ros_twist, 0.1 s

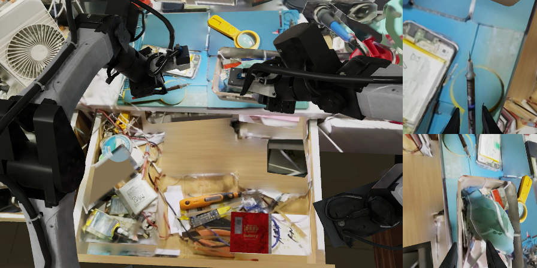R 305 -161 86, 56 34 -76, 81 -43 40, 31. L 419 36 28, -4 -34 -94, -99 10 0, 24. Camera -3 5 700, 37 -3 -93, -30 -95 -9

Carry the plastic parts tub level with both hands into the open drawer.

right_twist: {linear: {x: -0.001, y: -0.003, z: 0.002}, angular: {x: 0.04, y: -0.02, z: 0.03}}
right_gripper: {position: 0.030}
left_twist: {linear: {x: -0.020, y: -0.003, z: 0.048}, angular: {x: -0.27, y: 0.10, z: 0.66}}
left_gripper: {position: 0.025}
